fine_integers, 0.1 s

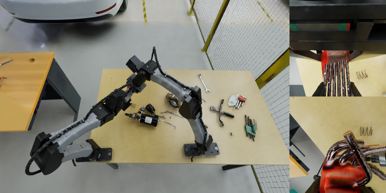R 328 85 199, 14 42 -90, -59 -69 -41, 45. L 283 112 206, 79 -30 -54, -57 -70 -44, 32. Camera -185 38 957, 52 -3 -86, -5 -100 1
32793,8500,19863,-25332,8876,159,4513,28267,11153,20605,-24018,11856,-14662,3219

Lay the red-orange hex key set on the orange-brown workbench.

32674,8523,19688,-25406,8768,234,0,28126,11048,20533,-23990,11940,-14581,0
